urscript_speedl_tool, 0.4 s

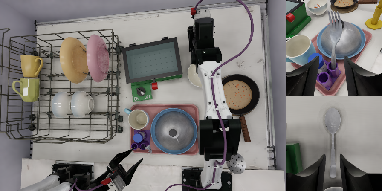R 73 808 288, -5 77 64, 100 0 8, 26. L -169 722 -171, 78 10 61, 61 11 -79, 45. Camera 876, -19 98 8, 98 19 0

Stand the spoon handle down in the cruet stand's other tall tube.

speedl(in_tool([0.000, 0.000, 0.000, 0.00, 0.00, 0.00]), a=5) # right
rq_move(180) # right
speedl(in_tool([0.006, 0.004, -0.036, -0.02, 0.03, -0.01]), a=5) # left
rq_move(124) # left
